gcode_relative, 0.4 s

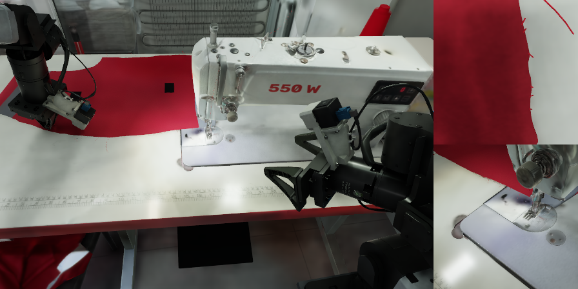R 201 -207 141, 72 58 -38, 62 -78 0, 92. L 450 242 15, 4 14 -99, -92 39 2, 9. Camera -81 -14 530, 63 -16 -76, -18 -98 6

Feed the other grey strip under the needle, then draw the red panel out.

T2 G91 G1 X-47.7 Y4.0 Z1.5 A0.0 B0.4 C11.8 S0.0
